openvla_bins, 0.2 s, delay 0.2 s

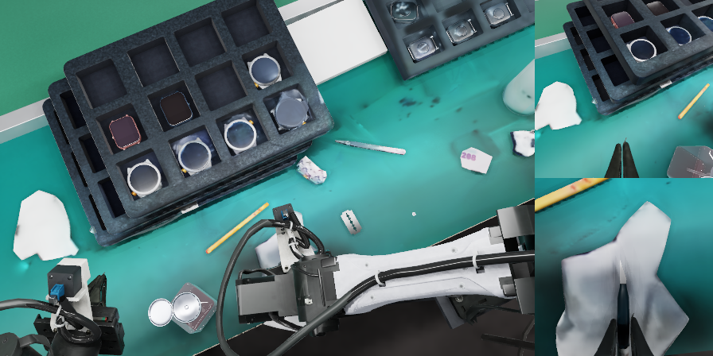R 48 152 816, -6 0 100, 95 -29 6, 11. L -233 148 691, 5 -63 78, 100 4 -3, 0. Camera 851, 0 -27 -96

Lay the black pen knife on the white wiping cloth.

128 128 129 126 128 128 15 130 144 129 135 129 135 0
